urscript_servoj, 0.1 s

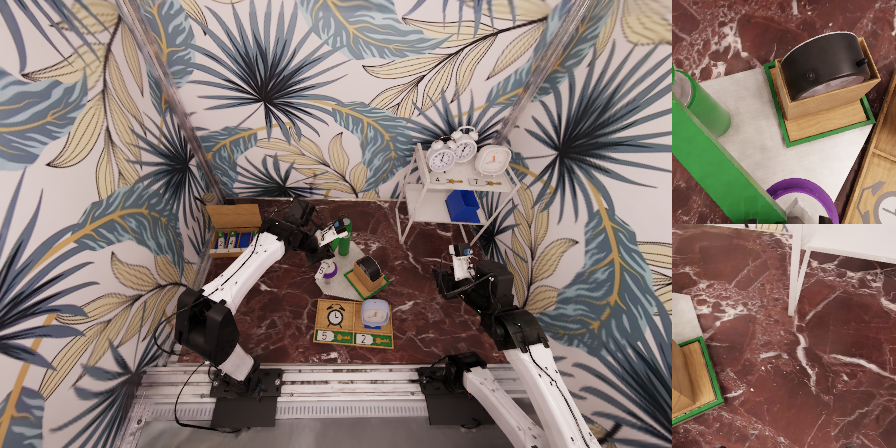R joints 10 37 45 -42 0 0, 245 -267 239, 81 13 -57, 16 -99 0, 51. L joints -26 92 83 -49 26 37, 329 66 207, 21 -60 -78, -94 -33 0, 26. Camera -94 68 887, 62 -3 -79, -1 -100 3
servoj([0.1700, 0.6492, 0.7940, -0.7303, -0.0010, -0.0054]) # right
rq_move(112) # right
servoj([-0.4461, 1.6021, 1.4438, -0.8618, 0.4560, 0.6481]) # left
rq_move(182) # left

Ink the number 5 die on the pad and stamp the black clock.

rq_move(115) # right
servoj([-0.5247, 1.5767, 1.4286, -0.8275, 0.3485, 0.4769]) # left
rq_move(220) # left
